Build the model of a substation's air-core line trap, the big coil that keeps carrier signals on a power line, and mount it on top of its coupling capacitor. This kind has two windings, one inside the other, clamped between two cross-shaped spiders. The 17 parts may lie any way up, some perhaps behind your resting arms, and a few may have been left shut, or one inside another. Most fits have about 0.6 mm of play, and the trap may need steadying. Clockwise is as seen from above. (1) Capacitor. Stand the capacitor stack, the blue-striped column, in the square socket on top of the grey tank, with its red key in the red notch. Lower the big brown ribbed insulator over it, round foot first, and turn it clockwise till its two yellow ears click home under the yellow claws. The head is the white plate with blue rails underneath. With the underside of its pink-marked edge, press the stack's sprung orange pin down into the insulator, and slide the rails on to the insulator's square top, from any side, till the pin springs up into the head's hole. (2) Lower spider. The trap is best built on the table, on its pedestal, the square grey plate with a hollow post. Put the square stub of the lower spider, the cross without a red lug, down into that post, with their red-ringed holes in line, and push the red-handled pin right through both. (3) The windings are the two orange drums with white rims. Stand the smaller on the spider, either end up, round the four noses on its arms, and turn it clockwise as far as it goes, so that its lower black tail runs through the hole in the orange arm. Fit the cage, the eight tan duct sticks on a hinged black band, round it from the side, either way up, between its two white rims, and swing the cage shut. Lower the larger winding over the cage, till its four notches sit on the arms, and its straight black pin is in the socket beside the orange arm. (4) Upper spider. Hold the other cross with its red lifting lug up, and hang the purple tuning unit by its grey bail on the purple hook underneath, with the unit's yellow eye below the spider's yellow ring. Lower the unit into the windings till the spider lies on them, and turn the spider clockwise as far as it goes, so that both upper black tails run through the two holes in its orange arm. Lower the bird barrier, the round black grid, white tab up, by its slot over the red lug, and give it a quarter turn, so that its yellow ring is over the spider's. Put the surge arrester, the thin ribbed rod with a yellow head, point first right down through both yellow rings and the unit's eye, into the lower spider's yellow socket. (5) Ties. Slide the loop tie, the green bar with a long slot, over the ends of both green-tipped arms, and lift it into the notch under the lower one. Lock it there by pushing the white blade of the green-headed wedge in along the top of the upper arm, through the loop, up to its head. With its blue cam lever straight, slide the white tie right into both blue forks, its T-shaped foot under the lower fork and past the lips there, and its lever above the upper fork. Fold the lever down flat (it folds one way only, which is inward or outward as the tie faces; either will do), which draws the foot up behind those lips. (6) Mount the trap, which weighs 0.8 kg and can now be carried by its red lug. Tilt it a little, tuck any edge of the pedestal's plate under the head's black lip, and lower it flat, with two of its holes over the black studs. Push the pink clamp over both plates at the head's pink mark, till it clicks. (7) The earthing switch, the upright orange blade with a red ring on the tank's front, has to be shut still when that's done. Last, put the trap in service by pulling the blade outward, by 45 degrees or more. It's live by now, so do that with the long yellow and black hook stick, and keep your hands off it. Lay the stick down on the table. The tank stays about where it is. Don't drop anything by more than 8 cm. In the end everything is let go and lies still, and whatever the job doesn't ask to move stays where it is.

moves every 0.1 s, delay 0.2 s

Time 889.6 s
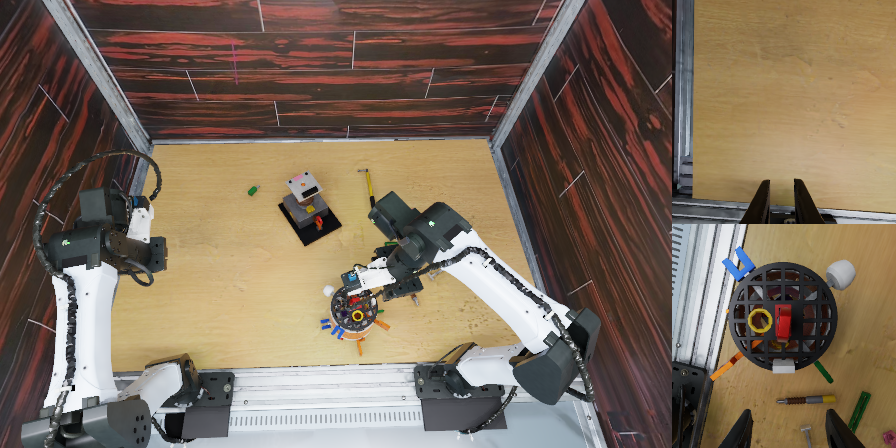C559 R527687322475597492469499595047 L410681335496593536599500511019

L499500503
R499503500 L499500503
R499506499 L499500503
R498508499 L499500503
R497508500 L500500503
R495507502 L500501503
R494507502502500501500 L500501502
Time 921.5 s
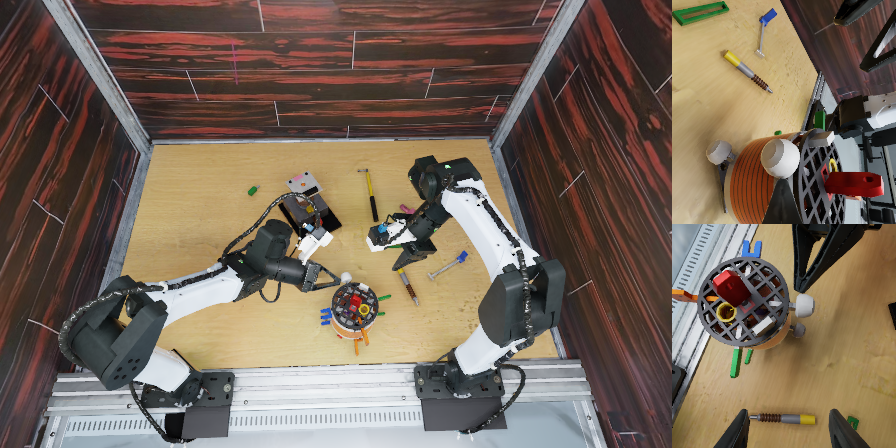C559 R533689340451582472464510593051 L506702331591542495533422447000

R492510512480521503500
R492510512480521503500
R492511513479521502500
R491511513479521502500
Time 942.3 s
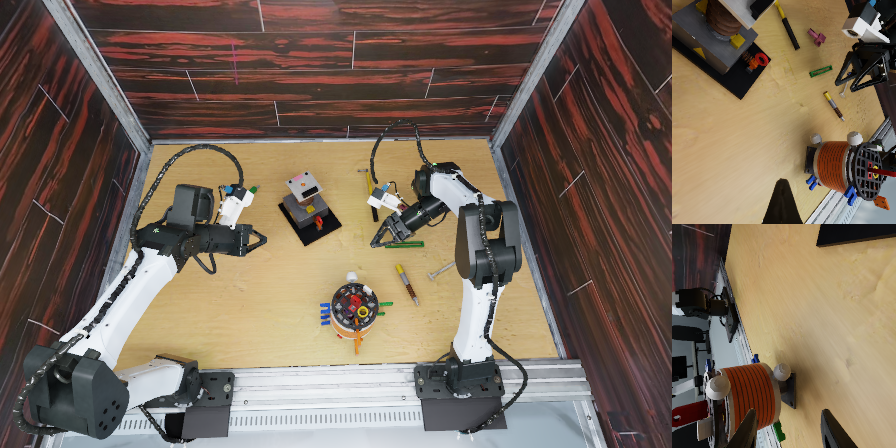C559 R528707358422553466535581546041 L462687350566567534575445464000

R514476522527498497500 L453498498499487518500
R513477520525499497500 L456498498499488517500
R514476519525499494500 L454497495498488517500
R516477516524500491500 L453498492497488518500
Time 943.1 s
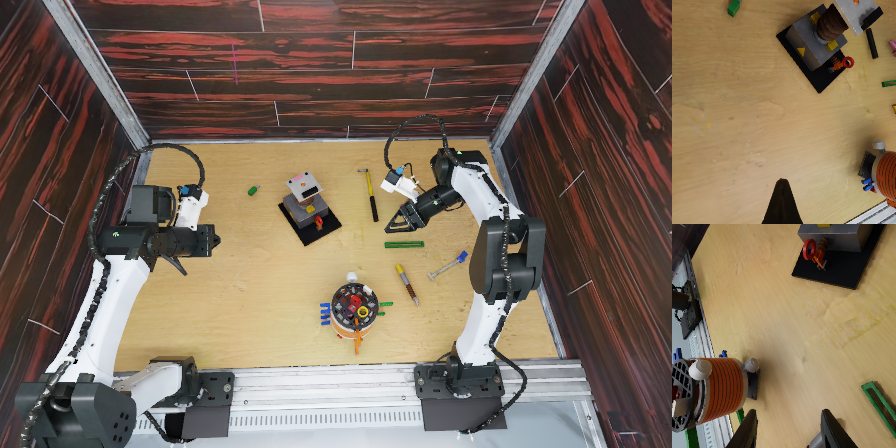C559 R536698365428568485539557572041 L437687349536582545593467485000

R510488498507507483500 L455495481494489518500
R508492494504509482500 L455494478493489518500
R506496494502509484500 L460493480493490516500
R508499491500512483500 L462491478493490516500
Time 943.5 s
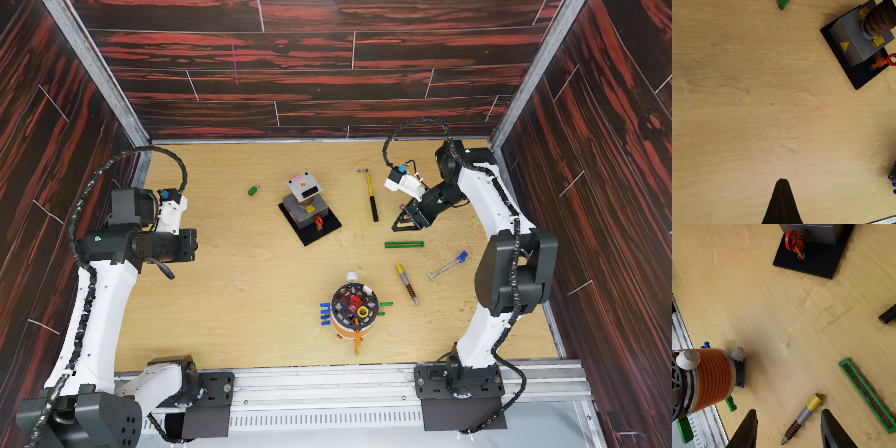C559 R540695364439579492549545574041 L425686345520587545598480497000

R510501489499514482500 L464490477492491515500
R511503485498517480500 L469488478492492514500
R511503484499518479500 L475486481493493512500
R513506484499519478500 L484490485495496508500
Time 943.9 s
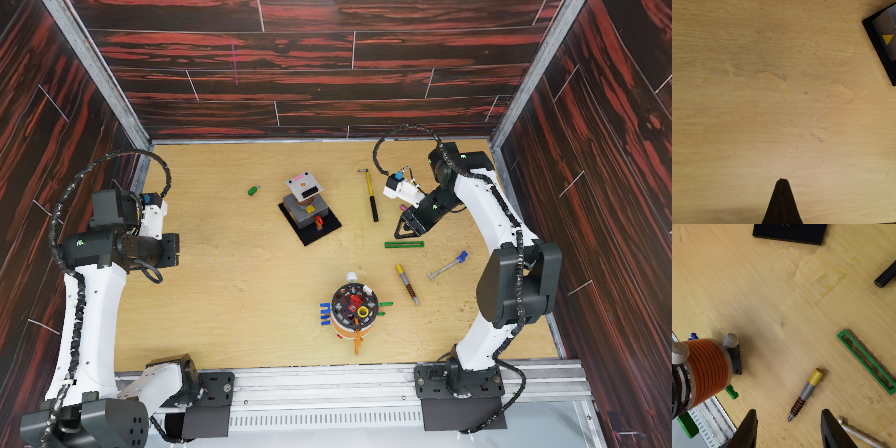C559 R542696359453588493562538568041 L415684341506590542599491506000

R514509486500520478500 L489494489495497506500
R515515487501521478500 L492497491496497505500
R516519488502521478500 L493496493497498504500
R515526491505520480500 L494496495497498504500
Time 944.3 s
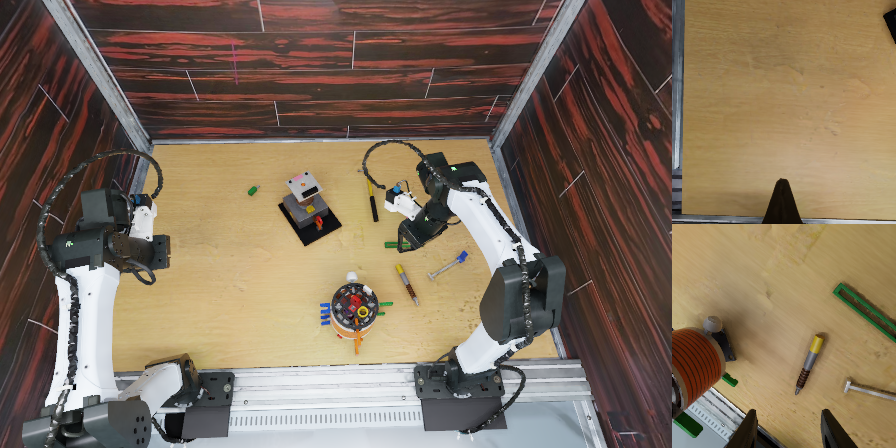C559 R546700351473596492578527557041 L411682338500592540600496509000

R513529497508518483500 L494495495498498504500
R510528501509516487500 L494495496498498504500
R506523508511512492500 L494495496498497504500
R502518513512509495500 L494495496498497504500
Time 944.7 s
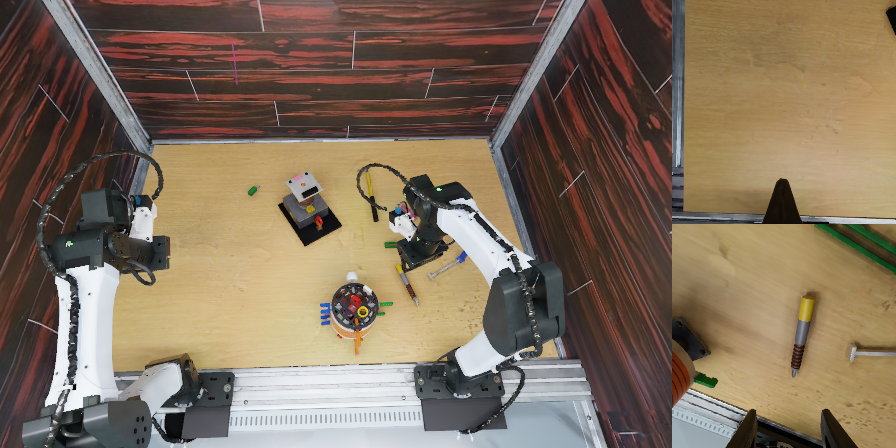C559 R550710342492599488589512544041 L411682337500592539600497509000

R500514514512507498500 L495495496498497503500
R498510515511505499500 L495495496498498503500
R497508514510504500500 L495495496498498503500
R497504514510503500500 L495495496498498503500
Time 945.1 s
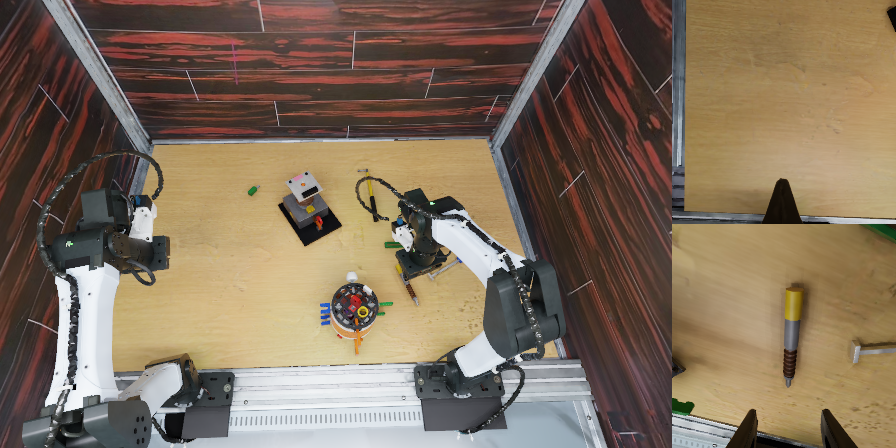C559 R552717341498599490592506539041 L411682337499592539600497509000

R496504512509503500500 L495495496498498503500
R496505512508503501500 L495495496498498503500
R496506512508503501500 L495497497498498503500
R497507512508503501500 L496500497498498502500
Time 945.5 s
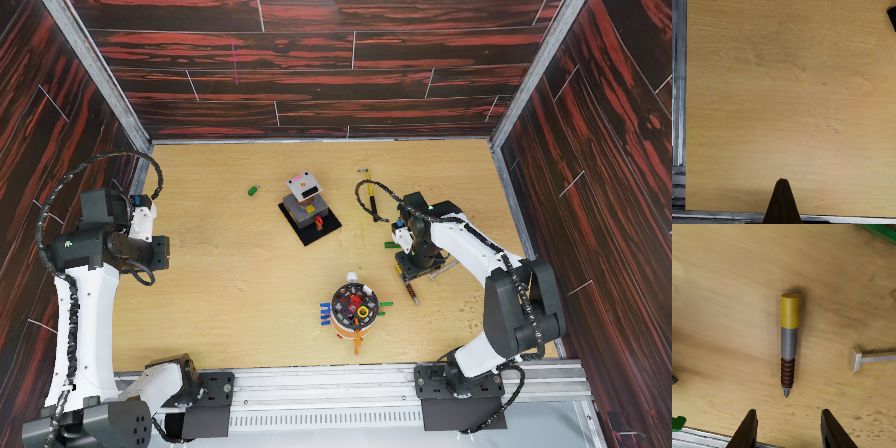C559 R552720341499600492592504538041 L411681337499592539600498509000

R497505511507503501500 L498502498
R497503511507503501500 L499502499
R497501512507503501500
R497501511506502500500
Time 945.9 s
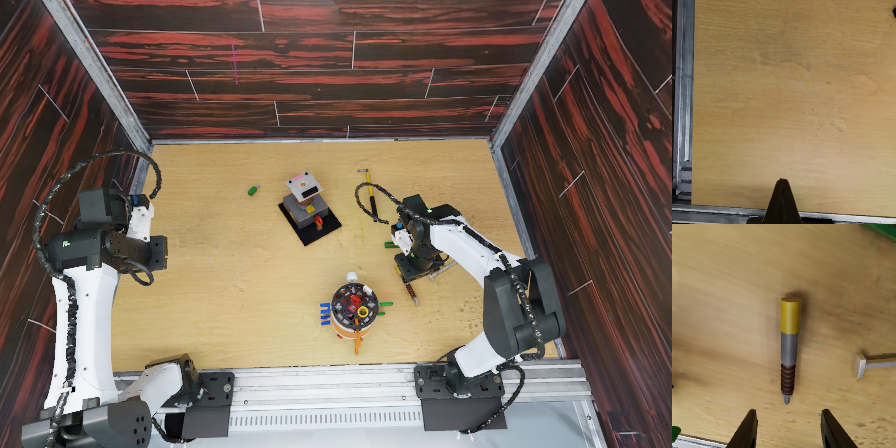C559 R552722341498600493593504538041 L410681336497592538600500510000

R497500510506502500500
R497500510506502500500
R497500510506503500500
R497500510506502500500
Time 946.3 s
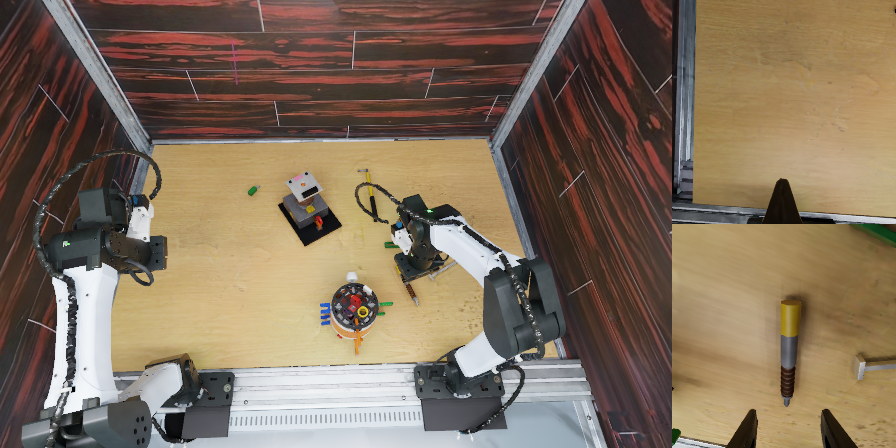C559 R552722342498600494593504538041 L410681336496592538599500510000

R497500510506502500500
R497500510506502500500
R497500510506502500500
R497500510506502500500
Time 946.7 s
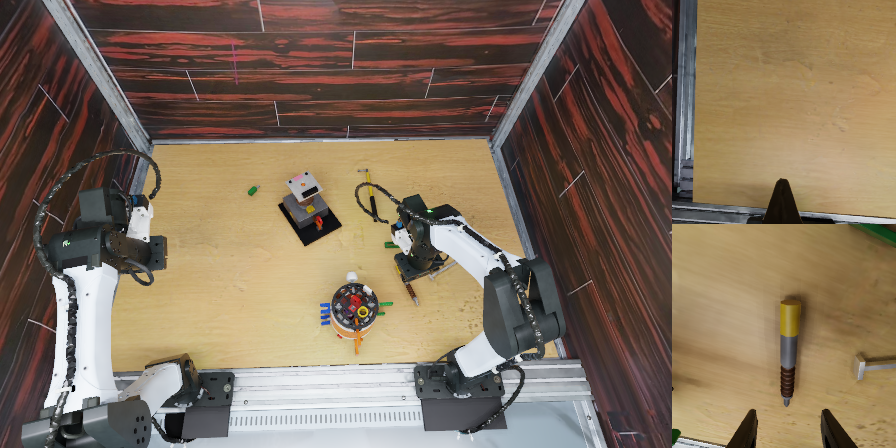C559 R552722342498600494593504538041 L410681336496593538599500511000

R497500510506502500500
R497500510506502500500
R498500508505502500500
R499500506504502501500
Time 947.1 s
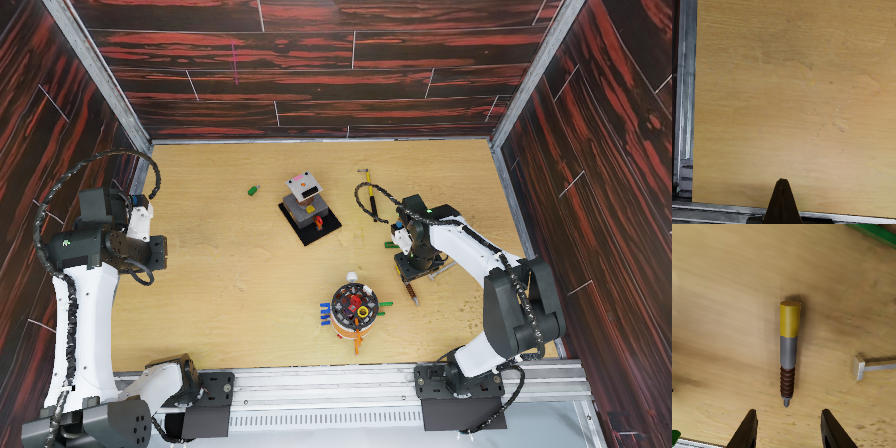C559 R552722342498600494593504537041 L410681336496593538599500511000

R500499503
R500498502
R500497501
R500497501
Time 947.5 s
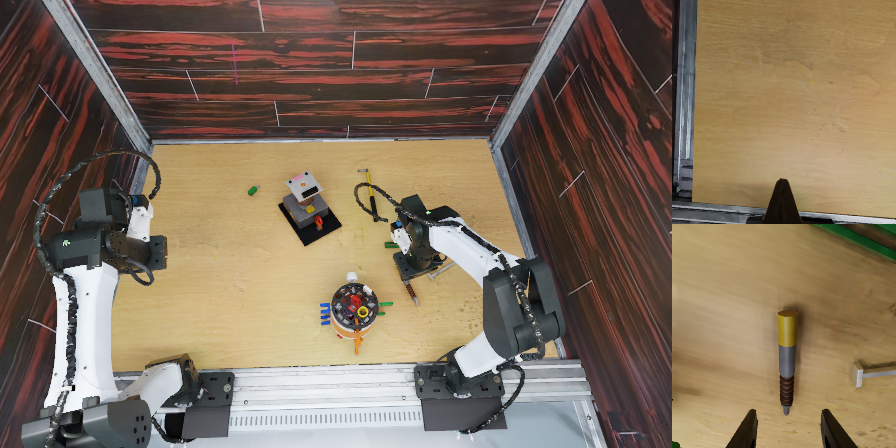C559 R551723343498600497593503536041 L410681336496593538599500511000

R500497501
R500497501
R500497501
R500497500
R500497500
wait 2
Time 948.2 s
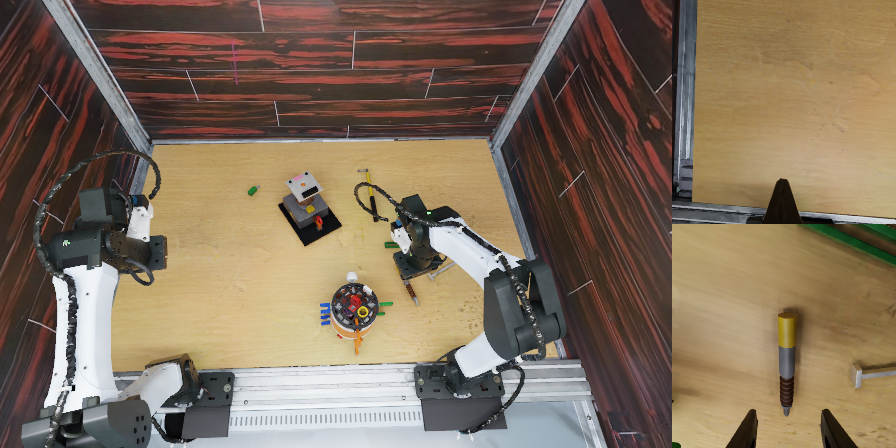C559 R551722344498600498593503536041 L410681336496593538599500511000

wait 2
R500510500
R500518501499501502500
R500519501
R499520503
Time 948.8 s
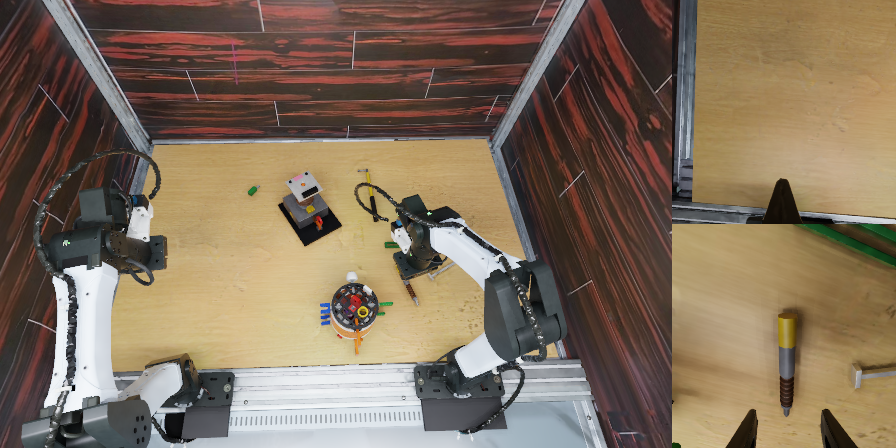C559 R551723343498600499593503536041 L410681336496593538599500511000

R498520504
R498521503
R498516502
R497514502
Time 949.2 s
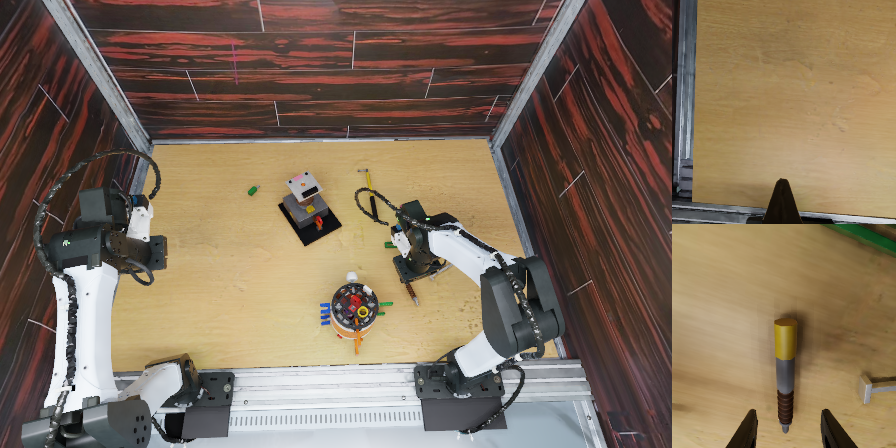C559 R552728343498600499593503536041 L410681336496593538599500511000

R497513502
R497515501
R497515499
R497514499
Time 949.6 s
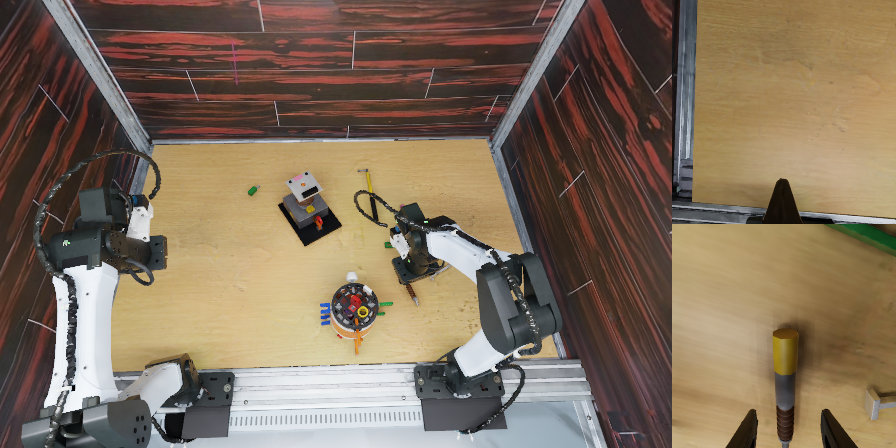C559 R551730344497600500593503536041 L410681336496593538599500511000

R497513500
R497511500
R497509499
R497507499498500501460
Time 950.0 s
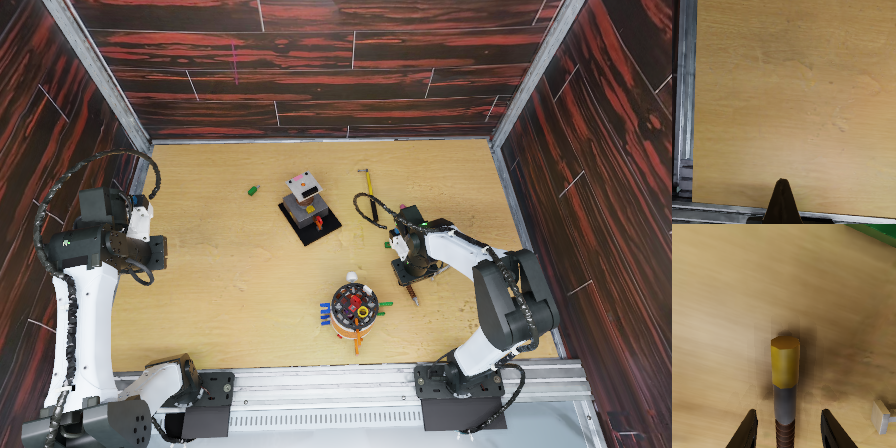C559 R551733344497600500593503536041 L410681336496593538599500511000

R498506498498500501460
R498506498498500501482
R499506498498500501487
R498506498498500501487
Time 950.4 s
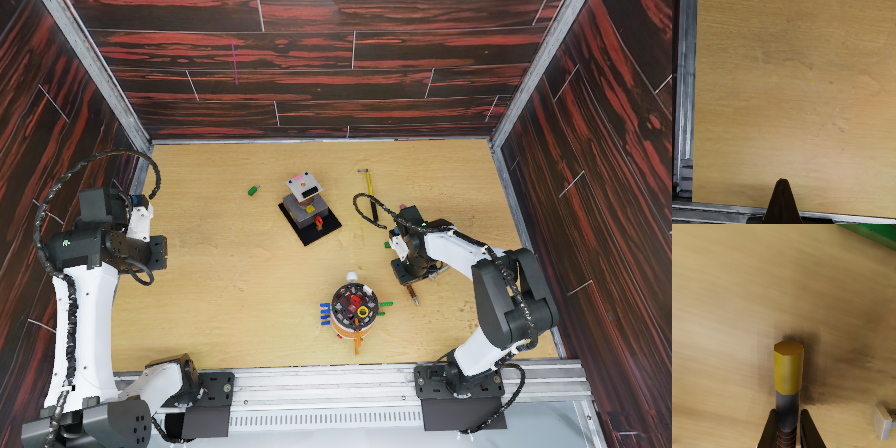C559 R551733344497600500593503535014 L410681336496593538599500511000

R498506498498500501487
R498506498
R499506498
R498506498
R498506498
R498506498
R498506498
R498506498
R498506498
R499506498
R498506498
R498506498
R498506498
R498506498
R498506498
R498506498
R499501499 L508493506500500496540
R500497500499501501490 L517486511501501492540
R500493501500500501490 L528481519501501488526
R500489501 L536476523503500484500
R500487501501500500490 L536478522503499483500
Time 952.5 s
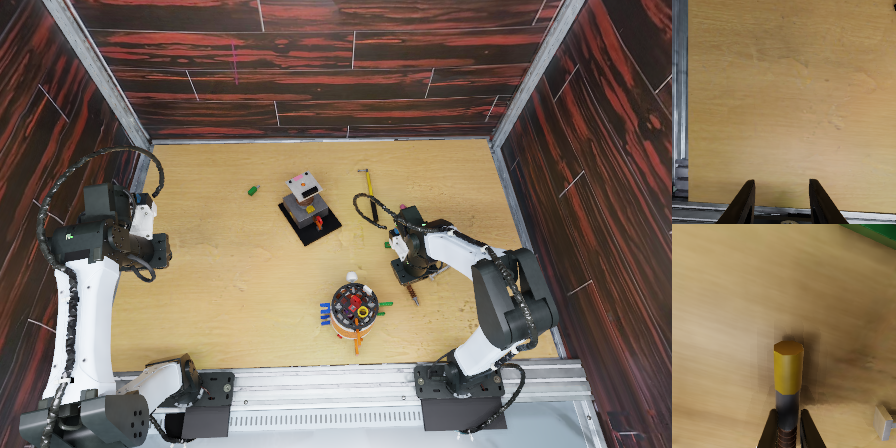C559 R551733344497600500593503535014 L412681338499594535599497510039

R499478503 L538481520501498481500
R499469504 L540481519500497480500
R499464505 L541482519500498481500
R498458508503498504490 L543482518498498480500
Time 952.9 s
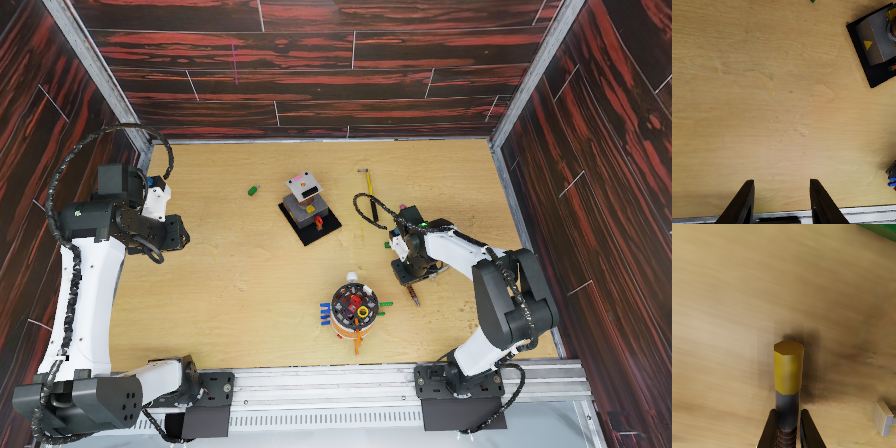C559 R551732344497600499593503535014 L422676345513592536598483508040

R498455509503495506490 L544482517497498480500
R498454510503494508490 L543481516497498480500
R498453511506491510490 L545482513496498480500
R498454511507488511490 L547482511495499480500
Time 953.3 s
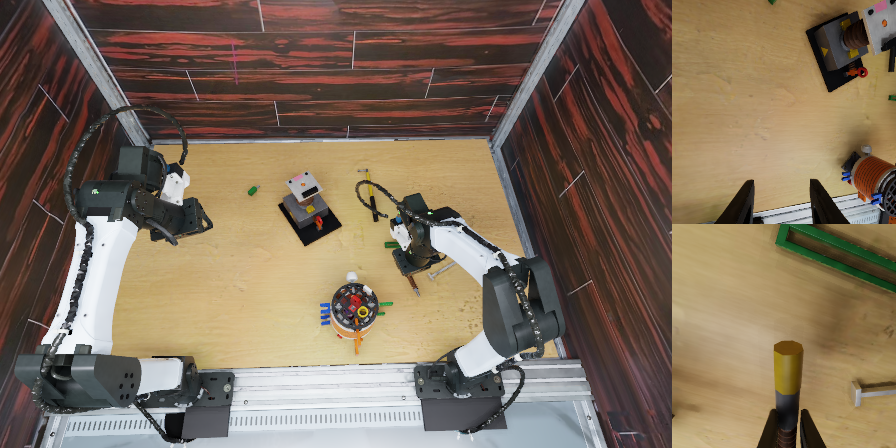C559 R550722348493600503593505536014 L435674351528590533594467509040

R497457510508487512490 L546482511495499481500
R496458511509485512490 L547482510494499481500
R495458511511484512490 L548482509493499481500
R495459510511485511490 L546482508493500482500
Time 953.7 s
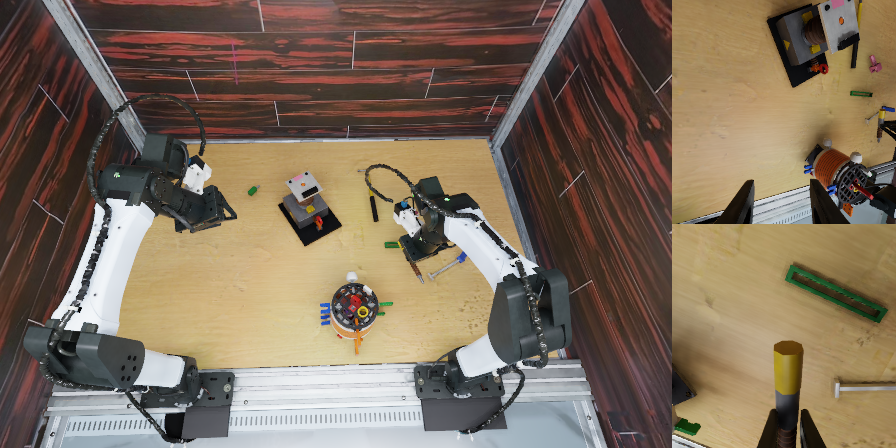C559 R550711352483598507589512543014 L448672354542587527588454512040

R495459510513485511490 L548482507492500482500
R494458510515484511490 L549482505491500482500
R495461509515485510490 L547482504491500483500
R494460510516484509490 L548483501490501483500
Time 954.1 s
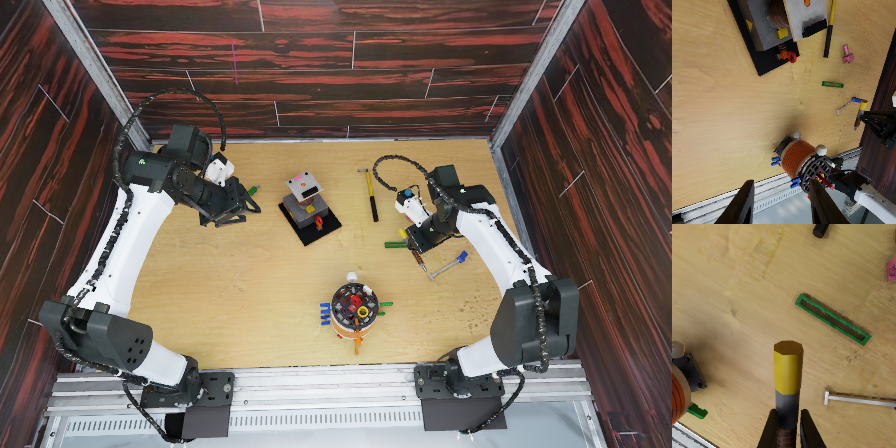C559 R550703356472595513582517554014 L461670356554582518581444517040

R494460510517484509490 L549483500489501483500
R494461509517485508490 L547483498490501484500
R494461508518485508490 L547483496488502484500
R493460508519484508490 L548483494487502484500
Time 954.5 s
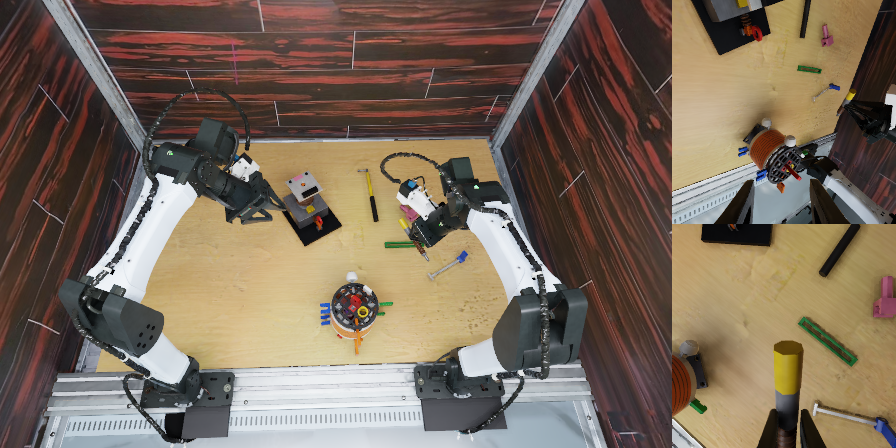C559 R550696359463591519574516565014 L475669357564577508574436522040

R493462509519485508490 L546483494488502485500
R493462510520485507490 L546485490486503486500
R492461510522484507490 L547485489486503487500
R492463510521485506490 L541484490487503488500
